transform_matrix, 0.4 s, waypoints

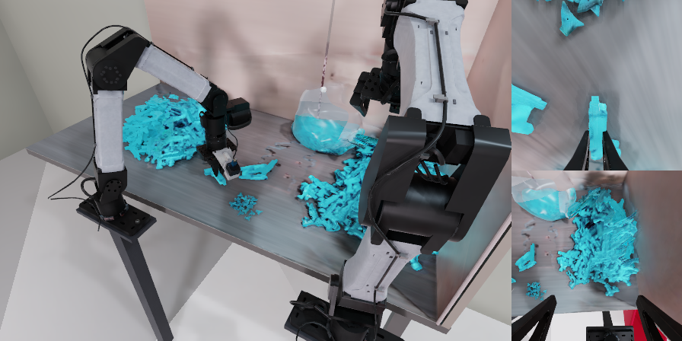R 280 -258 317, 50 -1 -87, -3 -100 -1, 95. L 269 165 24, 0 1 -100, -87 49 1, 16. Camera -314 -297 602, 68 39 -62, 50 -87 0
right matrix: 0.865 -0.027 0.501 0.280 -0.027 -1.000 -0.008 -0.258 0.501 -0.006 -0.865 0.317; gripper: 0.095
left matrix: -0.489 -0.873 -0.002 0.269 -0.872 0.488 0.015 0.165 -0.012 0.009 -1.000 0.024; gripper: 0.016

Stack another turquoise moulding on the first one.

right matrix: 0.865 -0.027 0.501 0.280 -0.027 -1.000 -0.009 -0.258 0.501 -0.006 -0.865 0.317
left matrix: -0.488 -0.873 -0.004 0.269 -0.873 0.488 0.013 0.165 -0.010 0.010 -1.000 0.024; gripper: 0.013
